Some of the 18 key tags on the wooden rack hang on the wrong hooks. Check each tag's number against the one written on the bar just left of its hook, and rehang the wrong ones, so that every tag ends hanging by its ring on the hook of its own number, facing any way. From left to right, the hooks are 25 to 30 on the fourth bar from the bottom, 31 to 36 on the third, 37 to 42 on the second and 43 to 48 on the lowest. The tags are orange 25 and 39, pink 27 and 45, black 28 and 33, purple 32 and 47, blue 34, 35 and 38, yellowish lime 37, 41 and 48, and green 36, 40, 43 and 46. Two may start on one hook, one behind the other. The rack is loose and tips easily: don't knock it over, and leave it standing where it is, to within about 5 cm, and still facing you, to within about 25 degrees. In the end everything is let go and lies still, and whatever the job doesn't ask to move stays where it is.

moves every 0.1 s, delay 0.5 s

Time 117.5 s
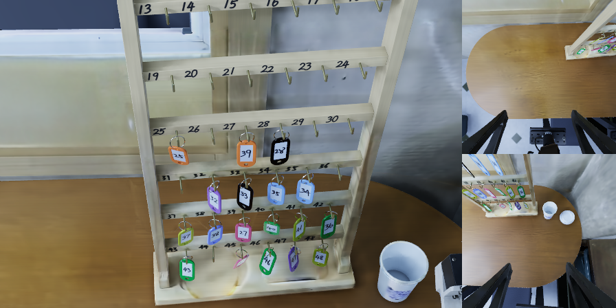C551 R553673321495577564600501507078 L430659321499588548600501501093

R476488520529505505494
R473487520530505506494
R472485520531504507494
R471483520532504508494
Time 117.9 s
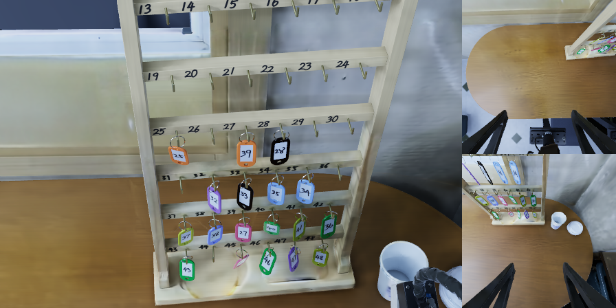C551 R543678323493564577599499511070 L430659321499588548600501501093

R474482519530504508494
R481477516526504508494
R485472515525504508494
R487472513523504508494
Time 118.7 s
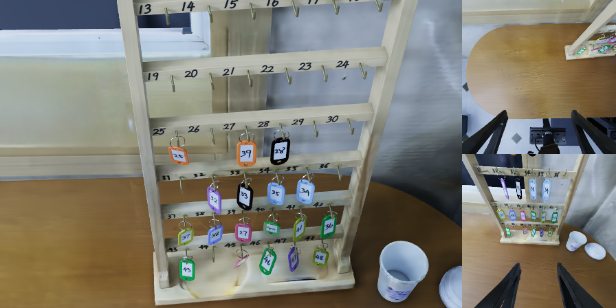C551 R525689330490531595599495513053 L430659321499588548600501501093

R494484504509502504494
R493489504507501503494
R493491503505501503494
R495490503505501503494
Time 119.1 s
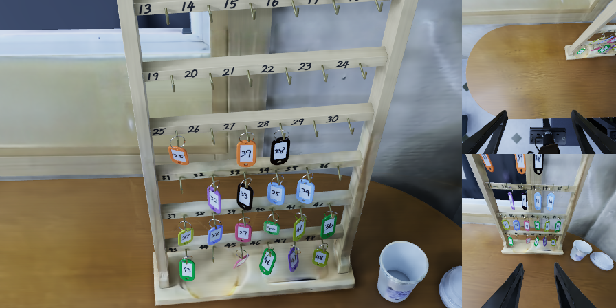C551 R521688333490518598599496511045 L430659321499588548600501501093

R496489502505501503500
R498487502505501503500
R498487501505501503500
R498488501504501502500
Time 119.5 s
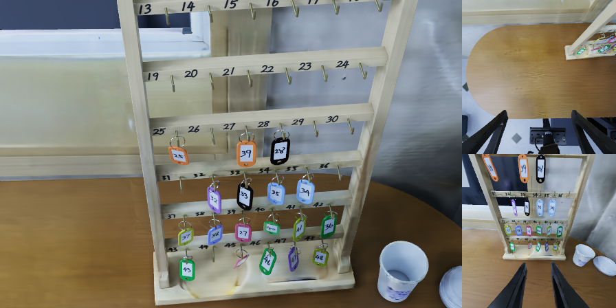C551 R519687335490513599599497511036 L430659321499588548600501501093

R498489501504501502500
R499491501503501502500
R499492501
R499494501
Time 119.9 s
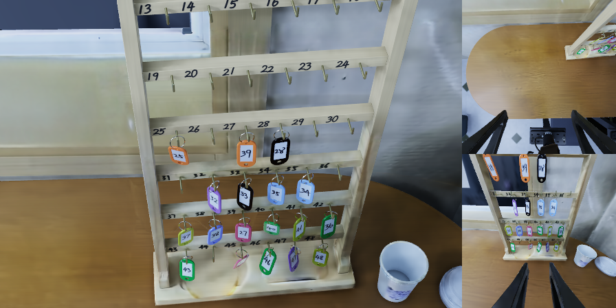C551 R518687335490512599599497510032 L430659321499588548600501501093

R499495501
R499496501
R499498500
hold
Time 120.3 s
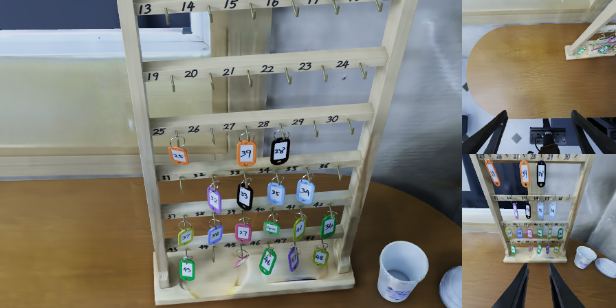C551 R518685335491510599600498510032 L430659321499588548600501501093

hold
hold
R503498505501499500500
R505496510
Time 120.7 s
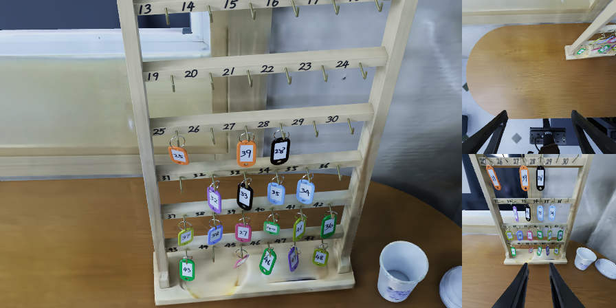C551 R517684335491508599600499509032 L430659321499588548600501501093

R506492517503496500500
R506490522504494500500
R505487527505491500500
R503484529506488501500
R501481531507487501500
R500480531508485501500
R499480530507485501500
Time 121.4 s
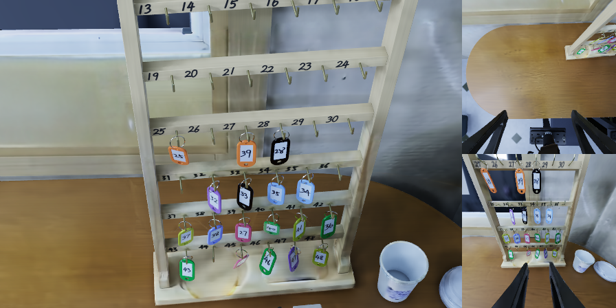C551 R520683339492507599600499508032 L430659321499588548600501501093

R499481528507485501500
R495486517506487500500
R494489515505488500500
R495492514504489500500
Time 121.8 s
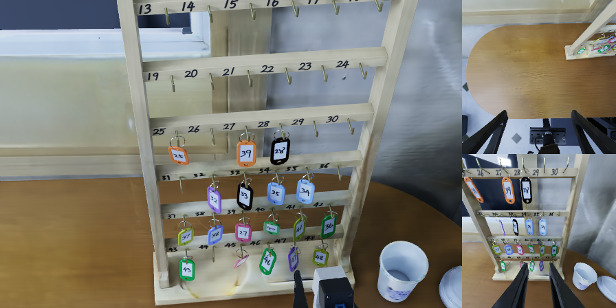C551 R525678349488502599599499512032 L430659321499588548600501501093

R497492515504491500500
R500493514503493500500
R498495511502495500500
R498496509501496500500
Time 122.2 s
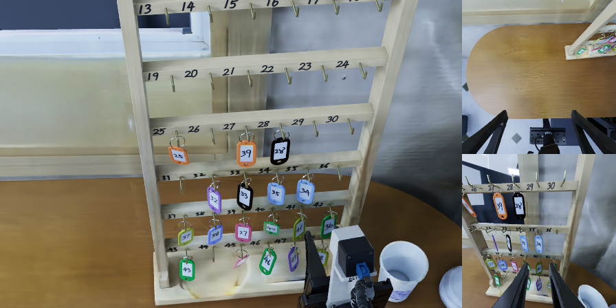C551 R528673358479496598598499521032 L430659321499588548600501501093

R499498508500496500500
R500501507
R500503508
R499505508
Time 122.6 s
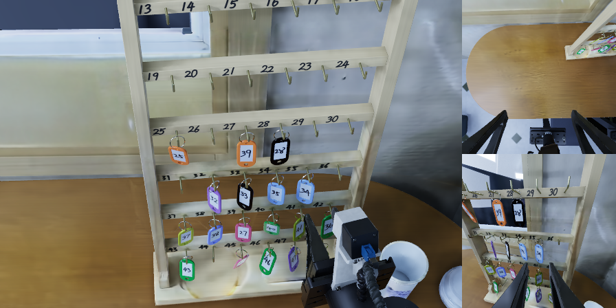C551 R528671363473493596596499527032 L430659321499588548600501501093

R499505508
R500506506
R500507504
R500508502
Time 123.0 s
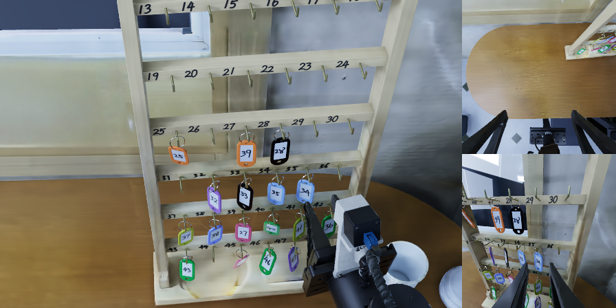C551 R527668366472491595596498528032 L430659321499588548600501501093

R500508502
R500508502
R500508502
R500508501
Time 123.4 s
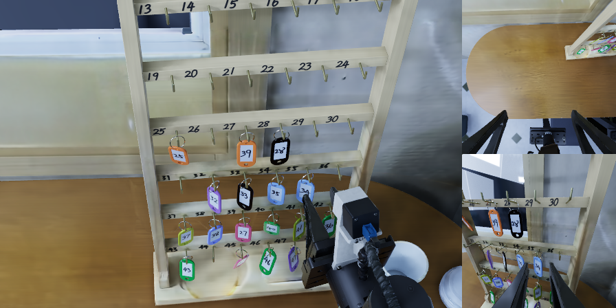C551 R527667368471490595596498529032 L430659321499588548600501501093

R500506501
R500504500
R500502500
hold
hold
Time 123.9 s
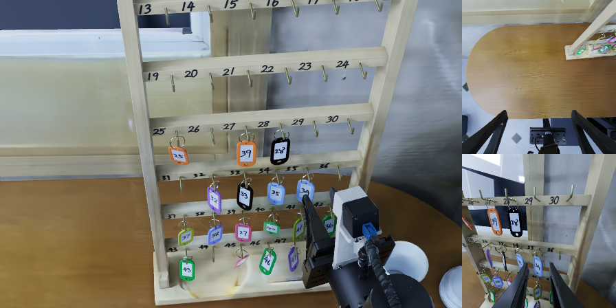C551 R527668368470491595595498530032 L430659321499588548600501501093

hold
hold
R497498502
R494497504501500500500
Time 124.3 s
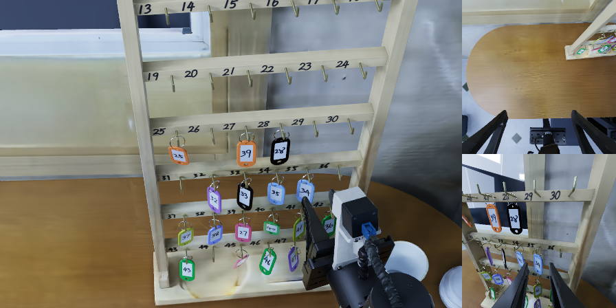C551 R527669368469492595595498531032 L430659321499588548600501501093

R493496507
R495496509
R494496510
R493497510
R493499510
R493500510
R494499509
R495498507
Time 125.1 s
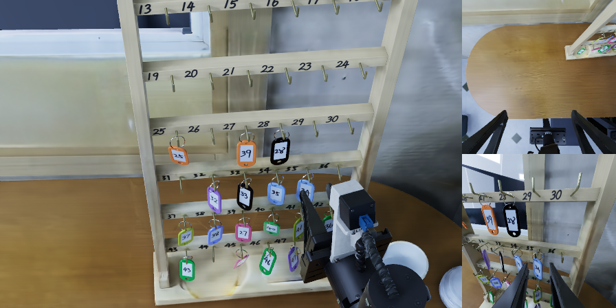C551 R526669371469492595595498531032 L430659321499588548600501501093

R495498505
R495499504
R496499503
R496500501
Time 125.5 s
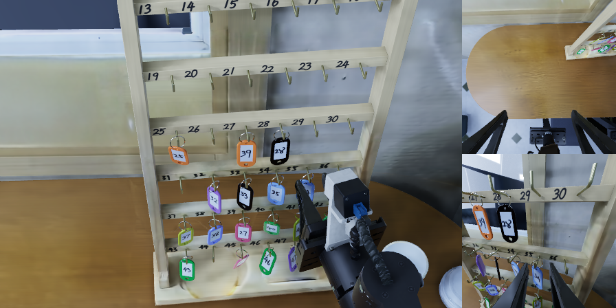C551 R525669374469492595595498531032 L430659321499588548600501501093

R497499500501501499495
R497499500501501499495
R498499500501501499494
R498499500501501500494
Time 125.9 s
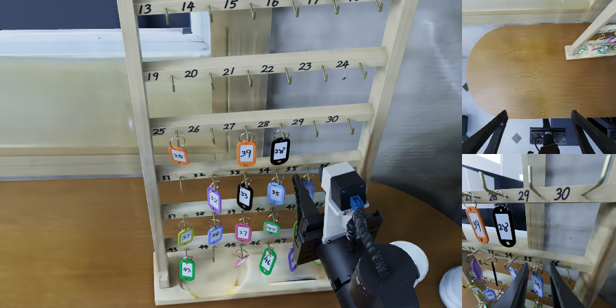C551 R525669376469492595595498531032 L430659321499588548600501501093

R500498500501501500494
R500498500501500499494
R501497500501500499494
R500497500501500500494
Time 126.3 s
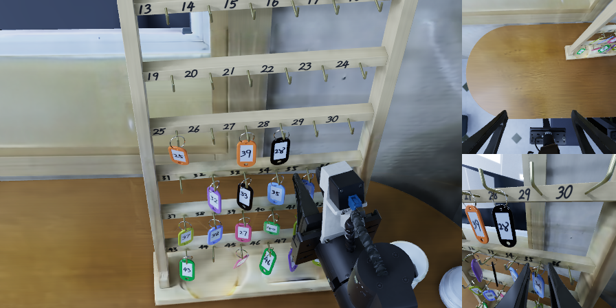C551 R524669376469492595595498531027 L430659321499588548600501501093

R500498500501500500494
R500498500501500500495
R501498500501500500495
R500497499497502499507
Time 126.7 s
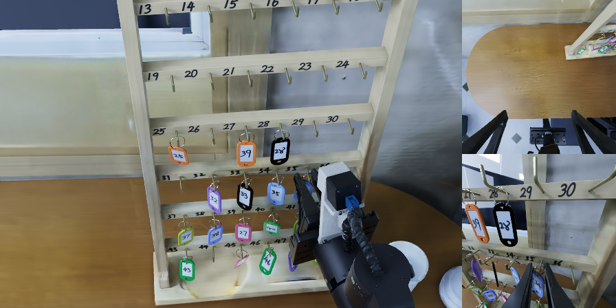C551 R524669376469492595595498531019 L430659321499588548600501501093

R500496498493503499500
R500497497487506498500
R501495494482508497500
R502496492479509497500
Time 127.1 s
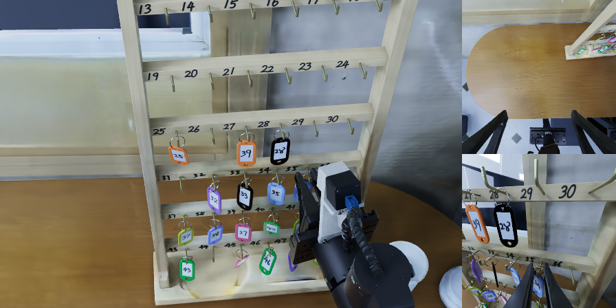C551 R524669376469492595595498530017 L430659321499588548600501501093

R505501491477510496500
R504504491476510496500
R503504490476510497500
R504504490478509498500
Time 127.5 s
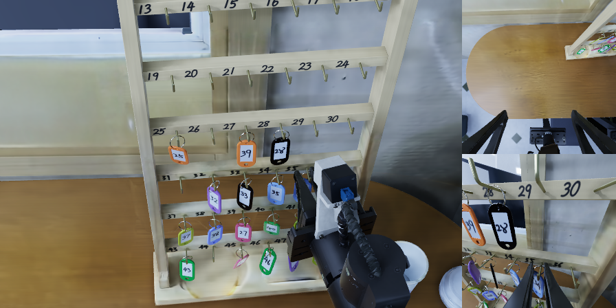C551 R523668377473499596596498527017 L430659321499588548600501501093

R504503490481508498500
R504502491487505499500
R503502492492504500500
R503501495496503501500
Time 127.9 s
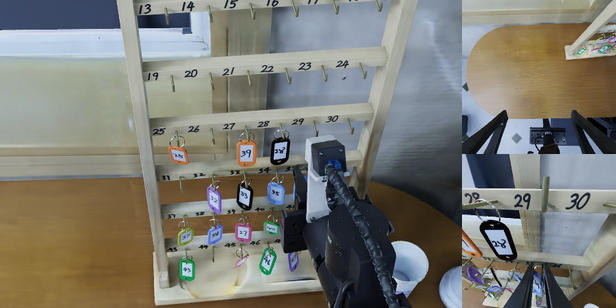C551 R523667377482519597598498519017 L430659321499588548600501501093

R503501496498502501500
R502500496
R502500496
R501499497
